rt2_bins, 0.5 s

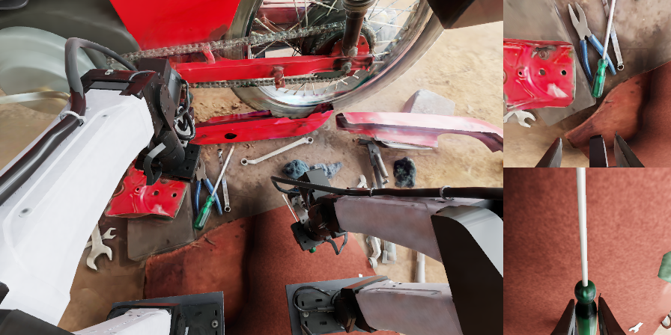R 160 -147 80, -3 -2 -100, 32 -95 1, 19. L 283 151 257, 8 0 -100, -23 -97 -2, 44. Camera 72 43 703, 44 -9 -90, -9 -99 6

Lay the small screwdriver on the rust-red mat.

0 113 122 112 129 125 83 221 131 110 72 134 156 115 134
